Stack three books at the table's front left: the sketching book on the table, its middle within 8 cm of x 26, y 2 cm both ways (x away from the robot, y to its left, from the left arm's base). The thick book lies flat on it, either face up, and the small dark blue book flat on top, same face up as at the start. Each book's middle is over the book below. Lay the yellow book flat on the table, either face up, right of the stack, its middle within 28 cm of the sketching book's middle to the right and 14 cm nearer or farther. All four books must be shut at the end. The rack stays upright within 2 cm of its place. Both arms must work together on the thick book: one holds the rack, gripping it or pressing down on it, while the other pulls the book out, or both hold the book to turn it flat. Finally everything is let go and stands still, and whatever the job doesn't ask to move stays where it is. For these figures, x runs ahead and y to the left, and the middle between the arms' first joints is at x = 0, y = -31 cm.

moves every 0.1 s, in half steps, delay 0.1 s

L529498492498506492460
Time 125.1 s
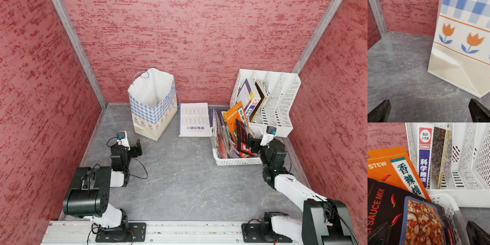C550 R597674379509525596599503490094 L436694382494531595599491509093

L560494485496512482460
L583492478495516475461
L589486477496518470481
L585492476493516469491
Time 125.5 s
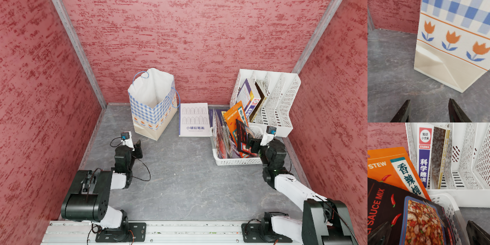C550 R597674379509525596599503490094 L445692381503532595599484502040

L585498474491514467500
L587502478489512466500
L588500482488510462500
L577500486490506463500
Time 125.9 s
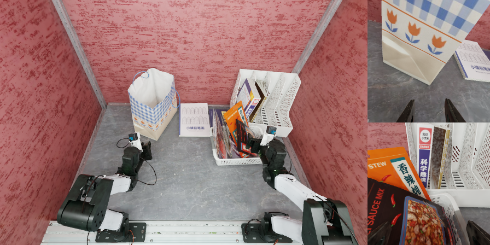C550 R597674379509525596599503490094 L460692377518533593595469493036

L575496497490500461500
L577494506491496459500
L564492513492494463500
L564488523493490458500
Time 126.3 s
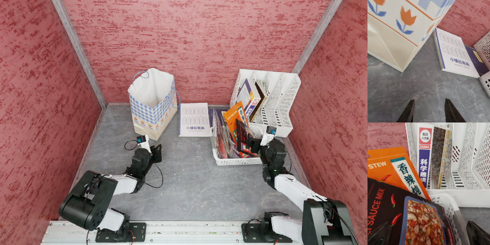C550 R597674379509525596599503490094 L474694374528536589588453492036

L567482529495486454500
L557480529498486462500
L561482528498486460500
L563482530496484454500
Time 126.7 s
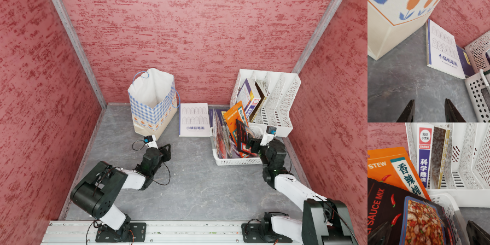C550 R597674379509525596599503490094 L485696376532536588578437497036

L553482528498486462500
L561482528496486460500
L565482529495484456500
L555484527497486464500
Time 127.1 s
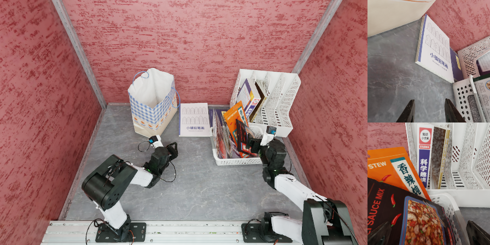C550 R597674379509525596599503490094 L494696379534534588566425504036

L560490524494488460500
L563492526493486457500
L554490525495486464500
L560490522494488462500
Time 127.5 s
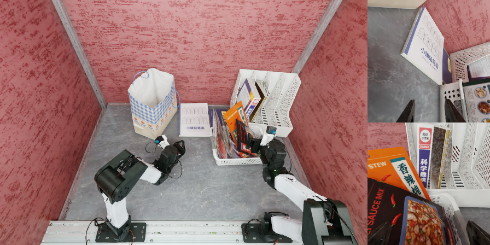C550 R597674379509525596599503490094 L504697381536532588551415510036

L554490522495488464500
L554492523495488464500
L538494517497490474500
L532492514497492476500
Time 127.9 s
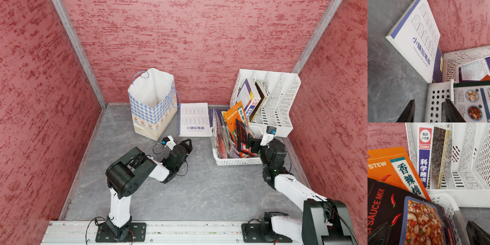C550 R597674379509525596599503490094 L513698383537530588537408515036

L528492515497492478500
L532492516498492480500
L532492514498494482500
L527492513499494484500
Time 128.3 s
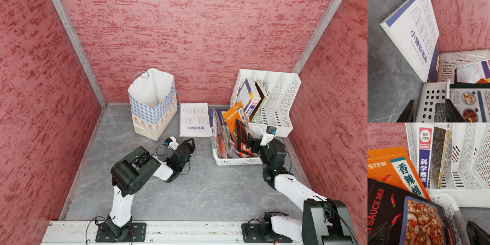C550 R597674379509525596599503490094 L517698385538528588528406518036

L523494512499494486500
L523496512498494488500
L525496511498494488500
L520494510500496490500
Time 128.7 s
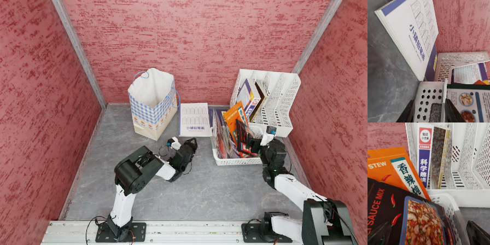C550 R597674379509525596599503490094 L520698385538527588521404520036

L514498507499496494500
L508500507
L506498507
L508498507
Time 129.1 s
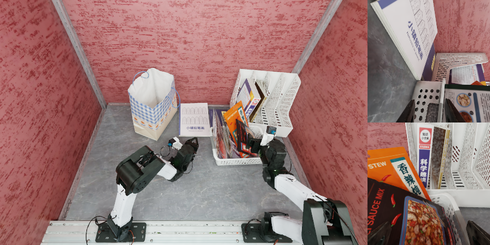C550 R597674379509525596599503490094 L522697386538527589518404521036

L508498507
L508498507
L508500507
L508498507
L505500505
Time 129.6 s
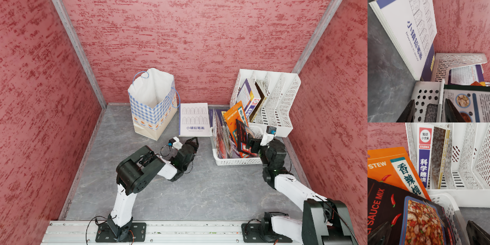C550 R597674379509525596599503490094 L522697386538526589518404521036

L503502504
L502502502
L518520517494494499500
L533538532489488498500
L545554542483484497500
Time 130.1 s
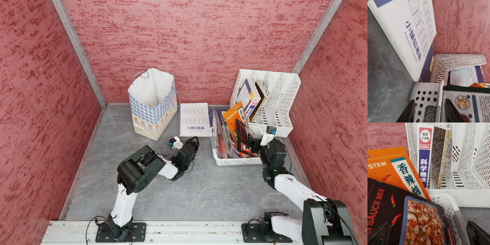C550 R597674379509525596599503490094 L523698388537526589516404521036

L542564542479480498500
L535566542479478498500
L531566541480478500500
L520564537482482502500
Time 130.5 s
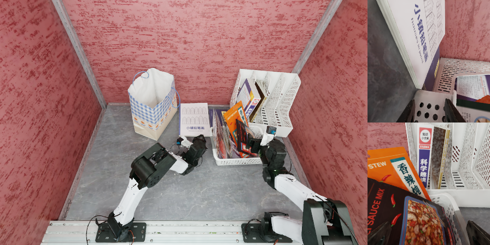C550 R597674379509525596599503490094 L532705396530531590511405529036

L512560530484486503500
L504552528489490504500
L500544529493494504500
L496532529495496505500
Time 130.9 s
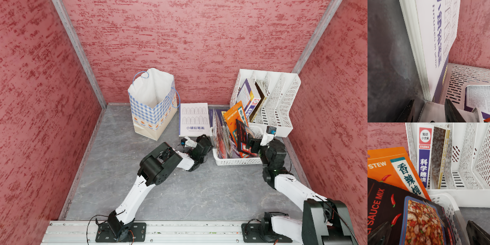C550 R597674379509525596599503490094 L537711401526535590508406534036

L492530528495498505500
L486530530493498508500
L488530529493500508500
L488528521495500507500
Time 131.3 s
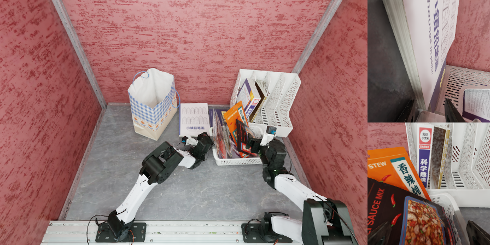C550 R597674379509525596599503490094 L537711405525534591506406533035

L488526513499502506500
L489524508502502508500
L489522508504502507500
L488520511505500505500
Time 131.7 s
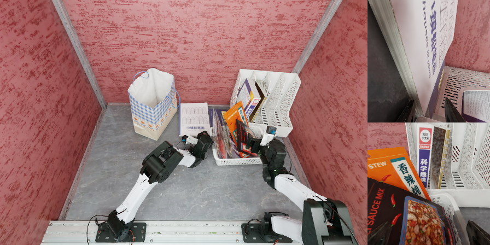C550 R597674379509525596599503490094 L538711407525532591505405532035

L486518511507500505500
L486518511507500505500
L486518511509500506500
L486518509508500507500
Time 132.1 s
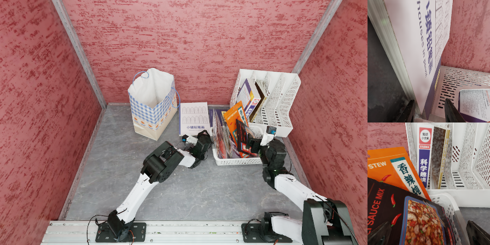C550 R597674379509525596599503490094 L538710408526528593504404528035

L484518510508500507500
L484518510508500507500
L484518510509500506500
L485518515506500507500
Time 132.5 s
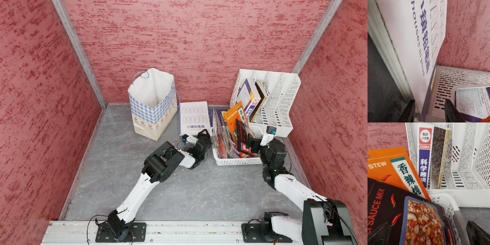C550 R597674379509525596599503490094 L538709409526522594502403522035

L486522519504500507500
L486524523500500508500
L489524527498500509500
L489526525498500509500
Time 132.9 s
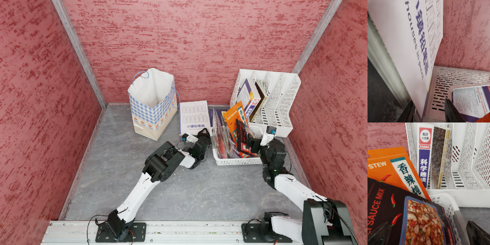C550 R597674379509525596599503490094 L538708411526519595502402519035

L489528517496500509500
L490528510496500509500
L489528506494500509500
L489528506496500509500
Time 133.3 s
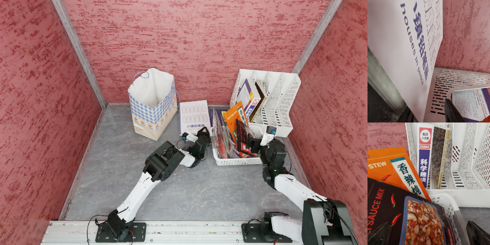C550 R597674379509525596599503490094 L538708412526518595501402518035

L489528506496500509500
L489528506496500509500
L489528508496500509500
L491528506496500509500
L491528506494500509500
L491528504494500509500
L491528504494500509500
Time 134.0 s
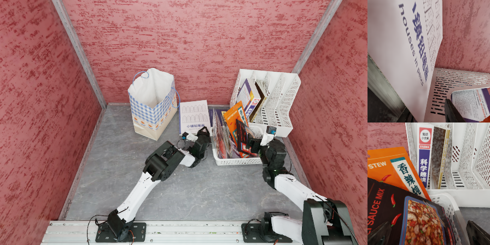C550 R597674379509525596599503490094 L538708413526518595502402518035

L491528504494502509465
L491528504494500509465
L491528504494500509486
L490540500490500512500
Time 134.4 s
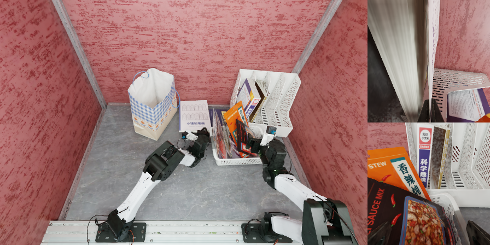C550 R597674379509525596599503490094 L538706413526515595499401516003

L491544498489502515500
L491542498489502515500
L491542498489502515498
L489542498489502515498
L489542498489502515498
L489544498489502515498
L489544498489502515498
L489544498489502515498
L489544498489502515498
L489544498489502515498
L491542498489502515498
L491540498490500512498
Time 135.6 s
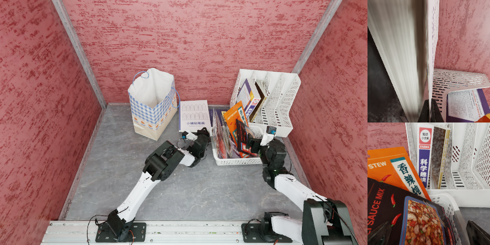C550 R597674379509525596599503490094 L538706414526515595499401516003

L493538497490500512498
L493538495490500512498
L493538495490500512498
L493538495490500512498
L493538495490500512498
L493538495490500512498
L493538495490500512498
L493536495490500512498
L493536495492500512498
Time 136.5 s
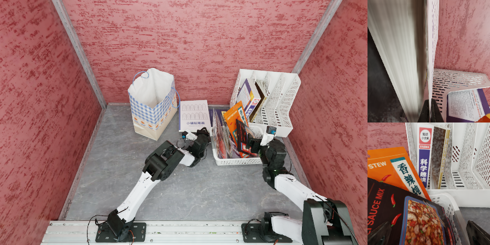C550 R597674379509525596599503490094 L538706414526515595500401516003

R502472510494498501468 L484526475492504510498
R502444520488496502468 L476518454492508510498
R502436520490496502484 L475516450491508508498
R500426518489494504500 L479500437491510508498
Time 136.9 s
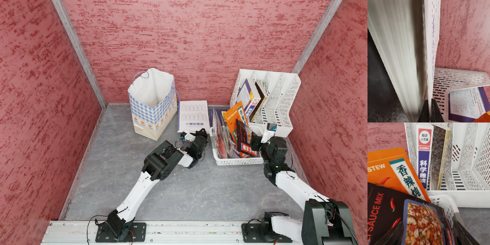C550 R597670382508528596599504490062 L535707412528515595502401515003

R499440515480492504500 L479488431491514506498
R500456510480494504500 L485486440493512504497
R500454520480492504500 L484478434494514501497
R502470530475490505500 L481472426496516499497
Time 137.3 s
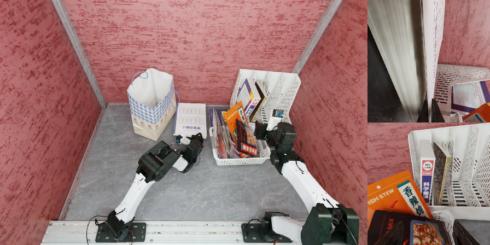C550 R598656386505531595600505493062 L530707404531519593506402518004

R501482526477492505500 L484472434498514498497
R503490536481492506500 L486466431497516496497
R501504543483492508500 L485464428499518496497
R505506546487494507500 L485464430499518496497
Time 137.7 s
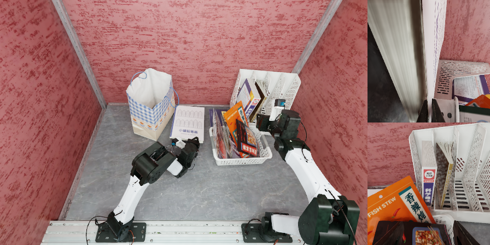C550 R599651392502539592600508495062 L524707395536523591510403521005

R506512548491494508500 L484462426499520494496
R504512550498494509500 L484462422501522494496
R504508548500496508500 L484464426501522494496
R506508556502496508500 L484462424501524494496
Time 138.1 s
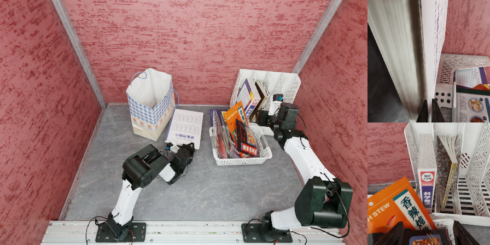C550 R600655400498545589599510497062 L518705384541526588513403522005

R507500562506496509500 L482460422500524492496
R508492560510496508500 L486462425500524492496
R506488540509498506500 L486460423500524492496
R500480520509498506500 L484460422500526492496
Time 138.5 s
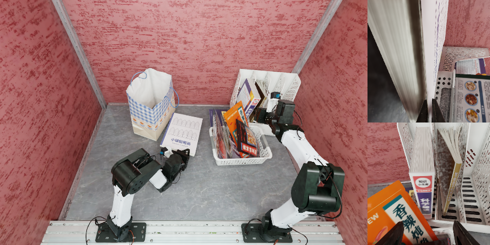C550 R601660407496547588599513498062 L512704374547528584516404524005

R499472515511500504500 L486462425500524492496
R500470512511500502500 L482462424500526492496
R502474512511500502500 L478462425500528492496
R502474510509500502500 L481466428501526494496
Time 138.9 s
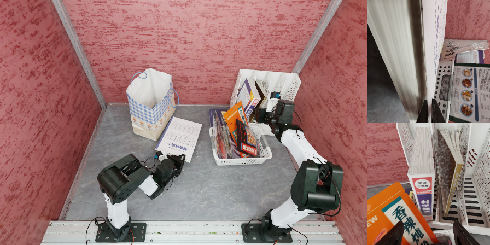C550 R601660408495547588599515498062 L506702364553530579518405524005

R500476510509500502500 L477466427501528494496
R502476510509500502500 L474466426501530496497
R502476510509500502500 L475468430499528496497
R502476510509500502500 L473470428499530496497
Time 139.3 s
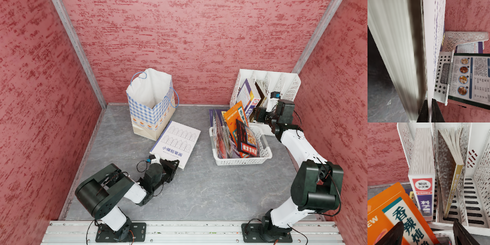C550 R601660408495546588599515498062 L499699355560532574521405524004

R502478510509500502500 L468472427500532498497
R502478510507500503500 L471478430500532498497
R502480508506500501500 L468480427498534500497
R502482508 L468484423498536500498
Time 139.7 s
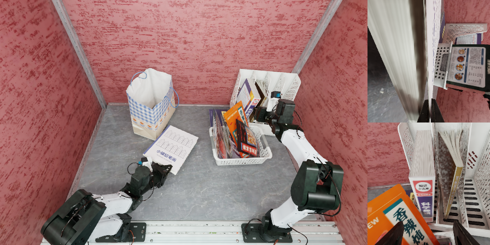C550 R601659409494545589599515499062 L491696347566533567523406524003

R501486506 L472488424498534500498
R501488506 L471496418496536503498
R501488506 L468492417496538503498
R501488506 L474492424496536503498
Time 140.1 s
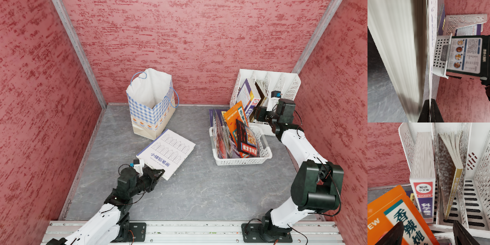C550 R601658409494545589599515499062 L482693339572534561526406522003

R501488506 L471492422494532501498
R501488506 L468488423498530500498
R501488506 L482490432500526498498
R501492504 L481492437504522499498
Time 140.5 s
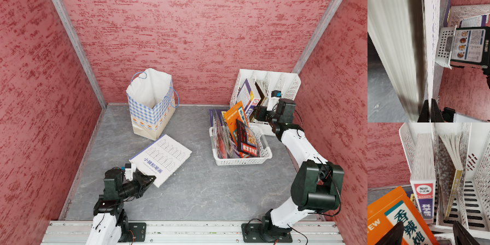C550 R601658409494544590599515499062 L473693331576537554528407524003

L474490442509516502498
L479488457510512500498
L495486475515512505498
L506488489526516517498
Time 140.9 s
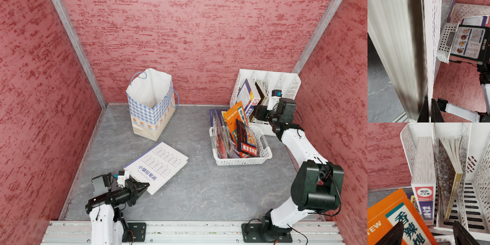C550 R601657409494543590599515499062 L468694323579535549521408532004

L502486502526512519498
L494488511527506521498
L495490513523504520498
L493490514522504518498
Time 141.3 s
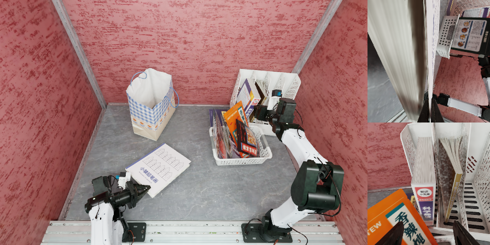C550 R602657410494543590599515499062 L469693321581535547523407529003

L493490514522504518498
L493490514520504516498
L493490516520502516498
L493492516520502516498
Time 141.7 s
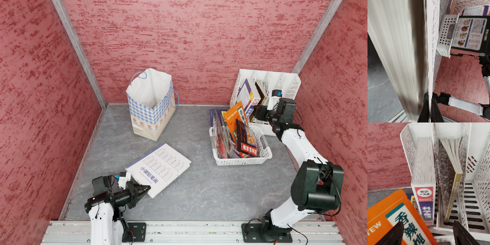C550 R602657410494543590599515499062 L469693321582535546524407528003

L491492516520500516498
L491492516520500516498
L481488518523506520498
L471486518527512523498
L459484519530516524498
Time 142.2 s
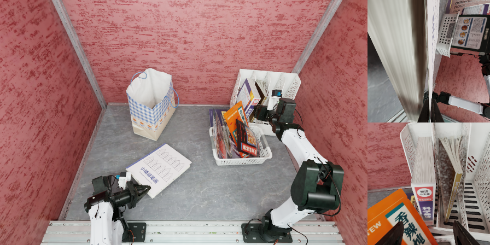C550 R602657410494543590599515499062 L469693320582534545523407529003

L453484520541522532498
L442486516547520537498
L435490514547516537498
L429496511547510537499
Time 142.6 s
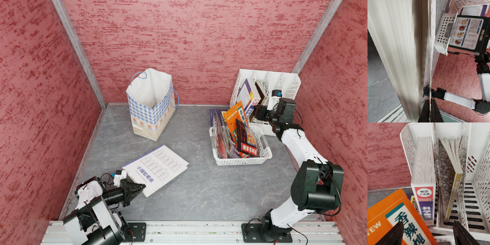C550 R602657410494543590599515499062 L463691321584533543521407530002

L427502511547508539499
L427510513545502538499
L430518517541496538499
L435524520536490535499
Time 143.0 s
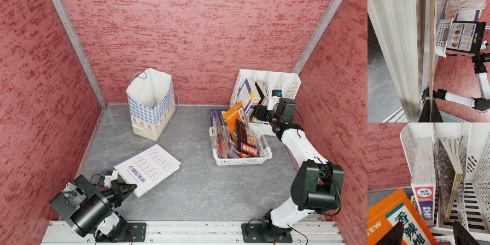C550 R602657410494543590599515499062 L454690321583531547521405525002

L439526523534486534499
L440532525531482532499
L440536527529478533499
L450532525527484533499
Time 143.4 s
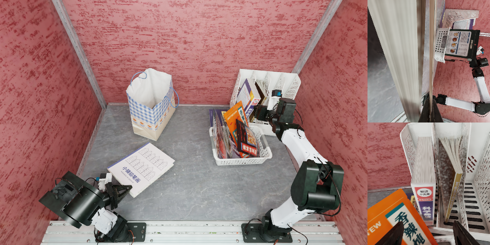C550 R602657410494543590599515499062 L449692321579528554518404523002

L456536524528482535499
L456538524526482535499
L454542524526480535499
L452538526527484539499
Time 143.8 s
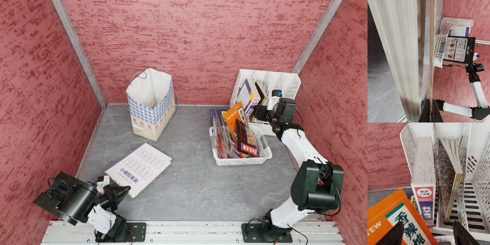C550 R602657410494543590599515499062 L448694320576526560513404524002

L452540526527482541499
L450542527527480543499
L447546528525478544499
L443548530525478544499
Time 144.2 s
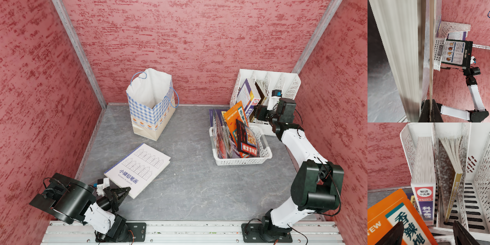C550 R602657410494543590599515499062 L448695320574523563509404525002

L443544530526480548499
L443540530527484550499
L445536530525486550499
L447536529524486548499
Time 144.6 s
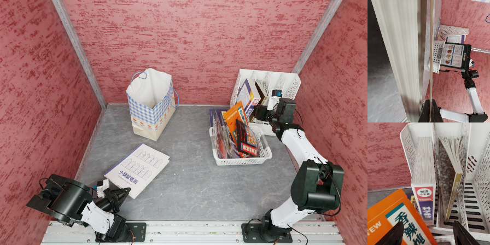C550 R602657410494543590599515499062 L447696320572522566507403525002

L447536529524486548499
L447534529524486548499
L447534529524486548499
L447534529524488548499
L437534530524484548499
L427534532524482548499
L421534531522482548499
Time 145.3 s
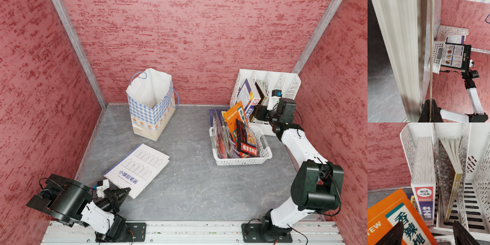C550 R602657410494543590599515499062 L447697320571522566507403524002

L425532530523484550499
L427532530522484548499
L428530529520486547499
L424530528520484547499
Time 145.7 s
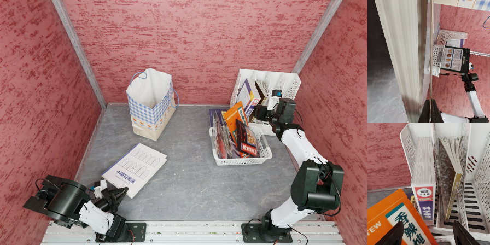C550 R602657410494543590599515499062 L444697321569522569507403524002

L422530529520484549499
L426530528520484549499
L434528526518488547499
L438528525518488547499
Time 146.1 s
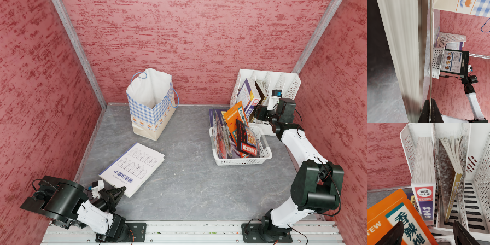C550 R602657410494543590599515499062 L442697321568522570507403524002

L440528525518488547499
L440528525518488547499
L440528525518488547499
L440528525518488547499
L440528525518488547499
L440528525518488547499
L444528524518488545499
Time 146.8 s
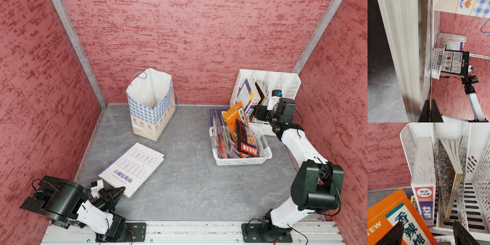C550 R602657410494543590599515499062 L440697322567523571509403523002

L453528520517490541499
L466526513513494532499
L477526507510498527499
L481526506508500527499
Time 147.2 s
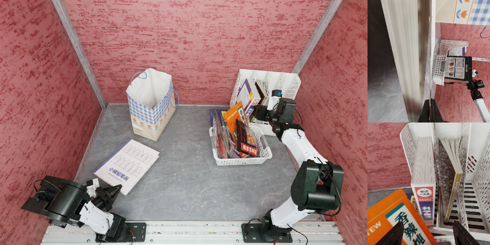C550 R602657410494543590599515499062 L436698324562525575515403520002

L481526506508500527499
L481526506508502527499
R494512528 L481530506506500527519
R487524554500498500500 L481532506504500528519
R488522551 L487528505503502522513
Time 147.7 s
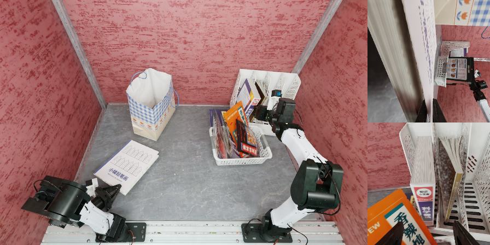C550 R602658411494544590599515499062 L434699325559527576520404518014

R487510556 L504522499498504511500
R482490561506498499500 L510522498495506507500
R482474571510496500500 L512524498493506508500
R485480566508498498500 L514524497491506506500
